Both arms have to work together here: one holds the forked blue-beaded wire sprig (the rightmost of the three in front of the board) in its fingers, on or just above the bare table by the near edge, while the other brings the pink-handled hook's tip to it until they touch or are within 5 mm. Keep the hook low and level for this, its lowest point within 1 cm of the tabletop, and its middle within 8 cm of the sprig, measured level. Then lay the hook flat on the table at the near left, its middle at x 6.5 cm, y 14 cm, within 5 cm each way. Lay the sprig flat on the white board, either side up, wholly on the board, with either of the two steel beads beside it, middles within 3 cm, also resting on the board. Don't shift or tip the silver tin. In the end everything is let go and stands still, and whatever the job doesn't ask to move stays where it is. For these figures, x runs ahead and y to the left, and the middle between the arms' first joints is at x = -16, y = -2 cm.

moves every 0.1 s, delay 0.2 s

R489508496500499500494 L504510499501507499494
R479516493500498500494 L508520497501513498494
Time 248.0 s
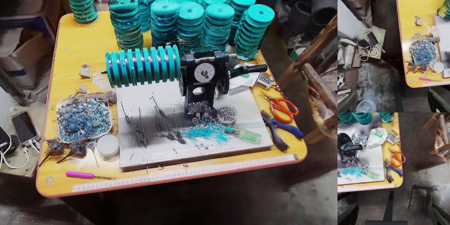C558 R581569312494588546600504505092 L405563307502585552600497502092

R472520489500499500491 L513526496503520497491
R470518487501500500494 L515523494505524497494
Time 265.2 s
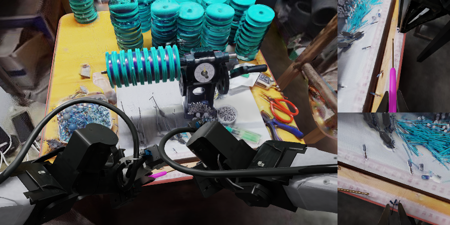C558 R521638296479591537589502546009 L494632291571567521529499404009

L508509500497498501500
L507508501497498501500
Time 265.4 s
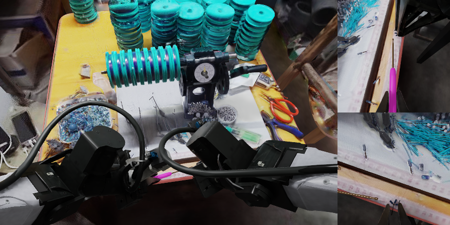C558 R521638296479591537589502546009 L495633291571567520529499404009

L508508501
L508508501
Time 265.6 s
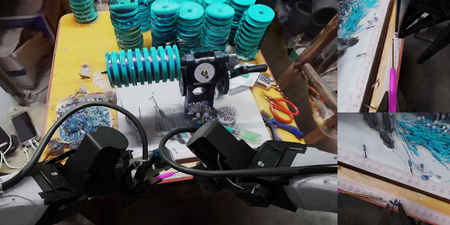C558 R521638296479591537589502546009 L497633292571567521529498404009

L508508501
L506507500
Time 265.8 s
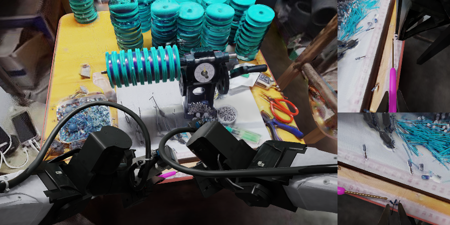C558 R521638296479591537589502546009 L498634292571567521529498404009

L504507499
L504507499
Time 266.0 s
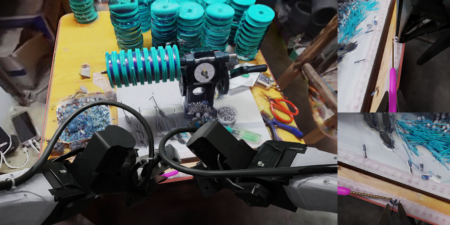C558 R521638296479591537589502546009 L499634293571567521530498404009

L503507499
L501507499
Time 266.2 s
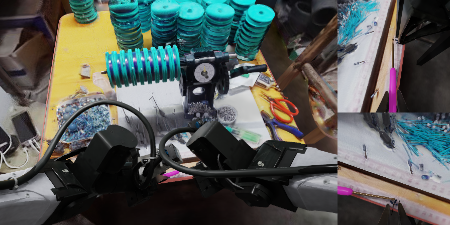C558 R521638296479591537589502546009 L500634293571567521530498405009

L500507498
L500507498
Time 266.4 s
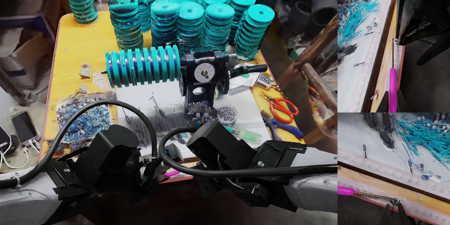C558 R521638296479591537589502546009 L500634293571567521530498405009

L500507498
L500507498
L500507498
L500505498
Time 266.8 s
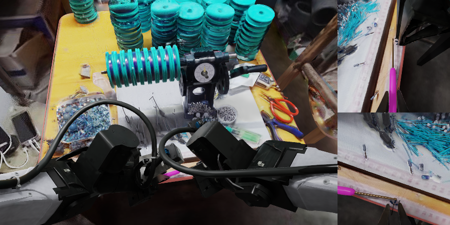C558 R521638296479591537589502546009 L500634293571568521530498405009

L501503499
hold
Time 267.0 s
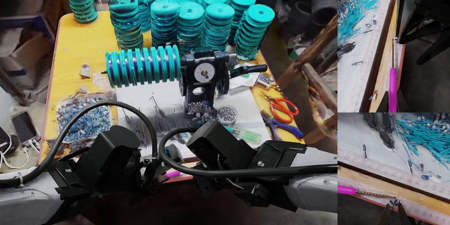C558 R521638296479591537589502546009 L500635293570568520530497405009

hold
hold
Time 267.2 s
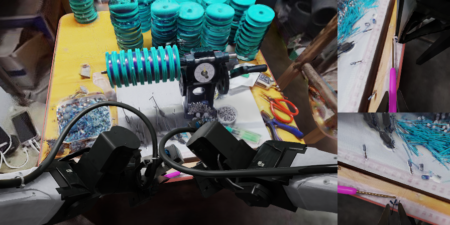C558 R521638296479591537589502546009 L500635292570568520530497405009

hold
L500500499
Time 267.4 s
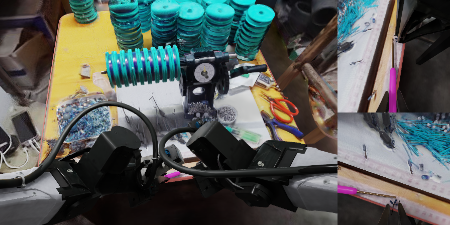C558 R521638296479591537589502546009 L500635292570568520530497405009

L501499499500501501500
hold
L501499499500500502500
L499501498
L499501498
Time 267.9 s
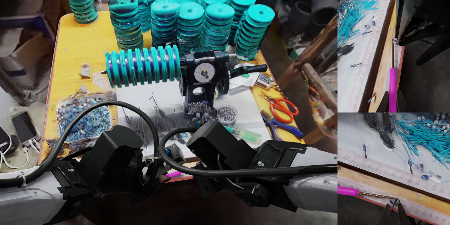C558 R521638296479591537589502546009 L501635293570568520530497405009

L498501499
L498501499
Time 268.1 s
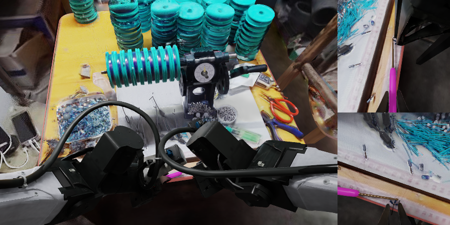C558 R521638296479591537589502546009 L501635292570569520530497405009

L498501499
L498501499
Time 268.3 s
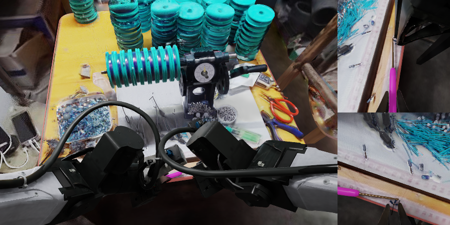C558 R521638296479591537589502546009 L501635292570569520530497405009

L499501499
hold
hold
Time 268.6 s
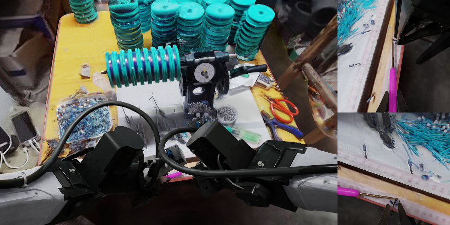C558 R521638296479591537589502546009 L501635292569569520530497405009

hold
L492498496
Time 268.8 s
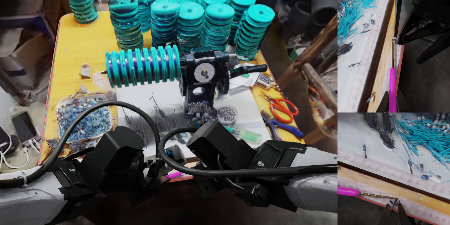C558 R521638296479591537589502546009 L501635292569569520530497405009

L485495493
R497488503502500502500 L473488488500502500500
R493477506503500504500 L464483483500504499500
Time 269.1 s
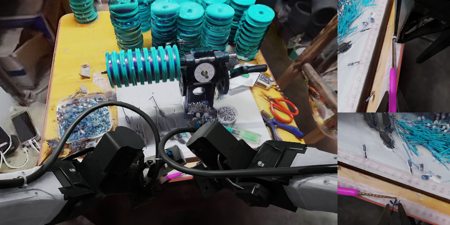C558 R521638296479591537589502546009 L500635292568570520531497405009

R491472509504500505500 L467483484501505498500
R491471510504500504500 L466486485501507498500
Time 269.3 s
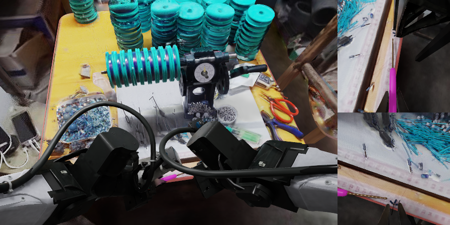C558 R522636296479590537589502546009 L495633289568571519531496405009

R497474508 L462490484500509499500
R500479507 L464492486501509499500
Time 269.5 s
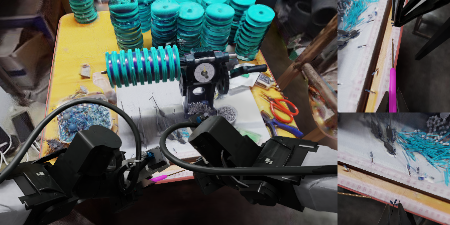C558 R520631297476589539589503546009 L490630288568571518530496405009

R502482510501499501500 L465492488502510497500
R505485510500498499500 L463494488502511497500
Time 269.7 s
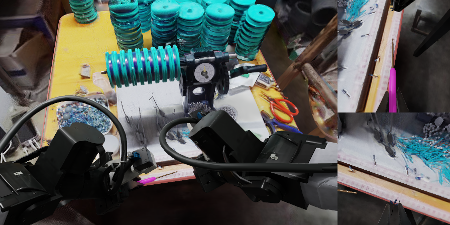C558 R520628298477589539589503546009 L483628287568572516528495404009

R505488509 L466496489502510498500
R505490511499497499500 L467497490503512497500
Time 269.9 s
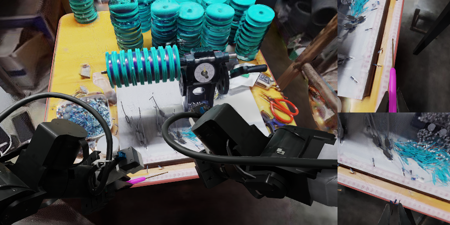C558 R522626299478590539589503545009 L476627287568572515527494404009

R506492514499497499500 L465498492503512496500
R505494513499497499500 L469497495504512496500
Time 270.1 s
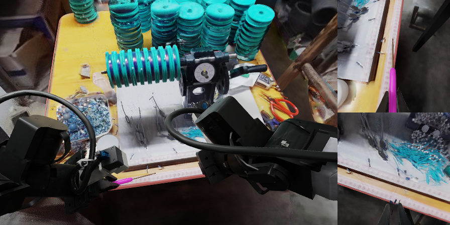C558 R523625300479590538589502545009 L470626286568573512525493403009

R505497515499496499500 L471496499507513495500
R506500518499496499500 L470496504508514495500
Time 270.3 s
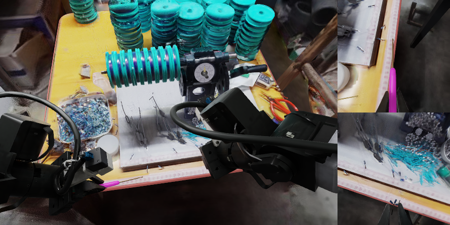C558 R525624302479590539590502545009 L463628285567573509523490403009

R505501517499497499500 L475497506508513495500
R504508516499496499500 L477500508509513495500
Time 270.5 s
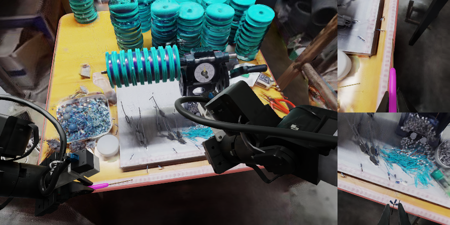C558 R527623305479590538589502545009 L457628285568573506520489403009

R502512516499496500500 L478503509508512495500
R501512514499496500500 L483503507507509495500
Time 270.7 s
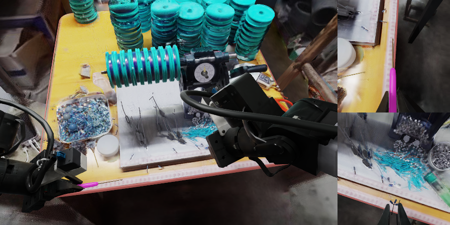C558 R528624307480590538589501545009 L452628286569572504516491402009

R501517508498496499500 L487505507508508495500
R500520505498497499500 L490505507507506496500
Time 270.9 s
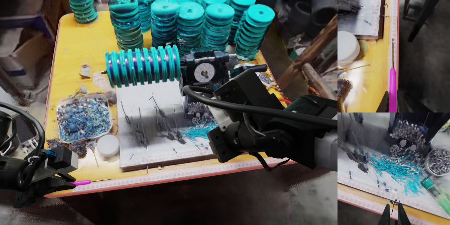C558 R529625310479590539589501545009 L448630288569572502512491401009

R502523503498497499500 L491506506505504496500
R504525498496498498500 L494506505504503496500
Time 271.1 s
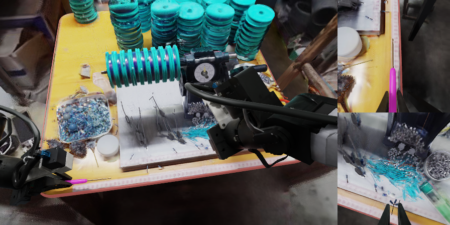C558 R528626312478589540589502546009 L446632289570571502510493401009

R505525495496498498500 L497506505503502496500
R504523495496498498500 L498505504503501496500
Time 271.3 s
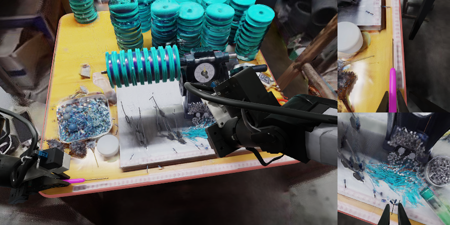C558 R528628313478589540589502546009 L445633289570571502509494401009

R504520495496498498500 L499503504503500496500
R504520495496499498500 L499503504503500496500
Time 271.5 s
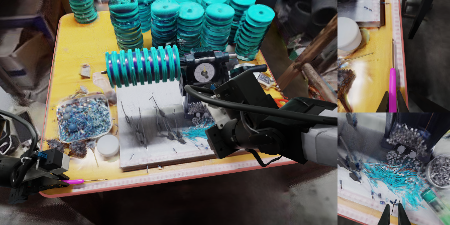C558 R528630313477589540588502547009 L444635289570571501508494400009

R503520495497499498500 L500505503502500496500
R504519494496499498500 L501504501501500496500
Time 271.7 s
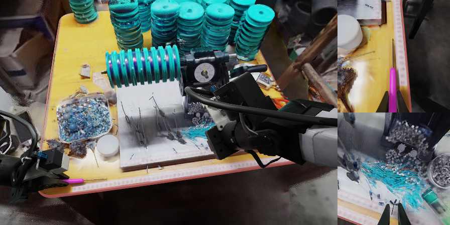C558 R528631313477589540588502547009 L444635290570571501507495400009

R504518494496499498500 L501503500501500497500
R503515495496499498500 L500503500
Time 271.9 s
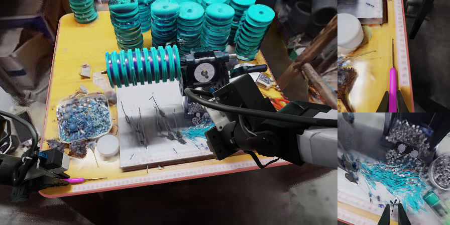C558 R528632313477589540588502547009 L444636291571570502507495400009

R503514495497499498500 L500502499
R503513495497499498500 L499502498
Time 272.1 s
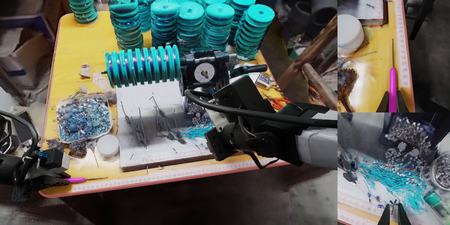C558 R528632313477589539588502547009 L444636291572570502507495400009

R504513495497499498500 L499502498
R504513494497499498500 L499502498
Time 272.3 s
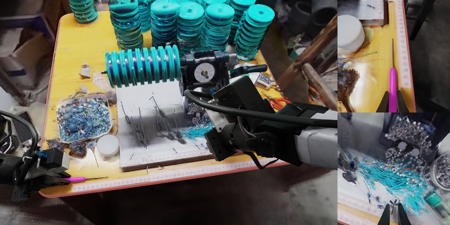C558 R528633313477589539588502547009 L444636291572570502507495400009

R504513495497499498500 L499502498
R503512495497499498500 L499502498
R503512495497499498500 L499502498
R503511495497499498500 L499502498
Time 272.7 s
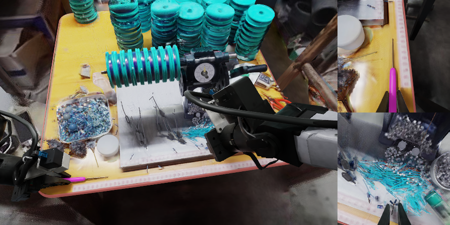C558 R528633313477589539588502547009 L444636291572570502507495400009

R503512495497499498500 L500502498
R503512495497499498500 L500502497
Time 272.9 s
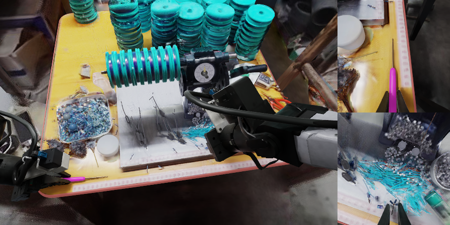C558 R528633313477589539588502547009 L444636291572569502507496400009

R503511495497499498500 L500502496
R503511495497499498500 L501502496
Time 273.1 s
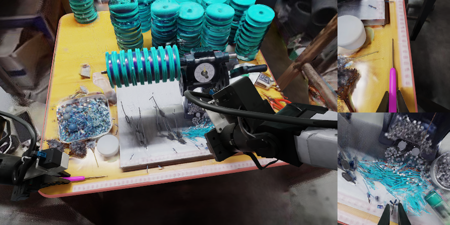C558 R528633313477589539588502547009 L444636292572569503507496400009

R503512495497499498500 L501502496
R503511495497499498500 L501502496
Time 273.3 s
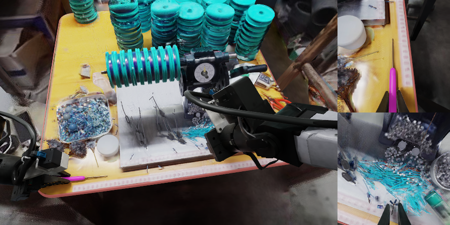C558 R528633313477589539588502547009 L444636292572569503507497400009

R503512495497499498500 L501502496
R503511495497499498500 L501502496
R503511495497499498500 L501502496
R503512495497499498500 L501502496
R503512495497499498500 L501502496
R503511495497499498500 L501502496
R503512495497499498500 L501502496
R503511495497499498500 L500502496
R503511495497499498500 L500502497
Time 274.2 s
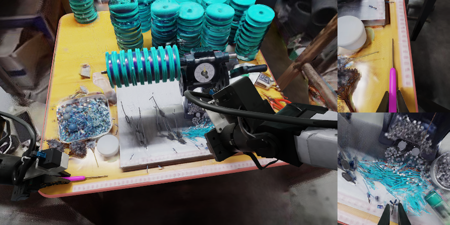C558 R528633313477589539588502547009 L444636291573569503507497400009

R503511495497499498500 L499502498
R503511495497499498500 L499502498
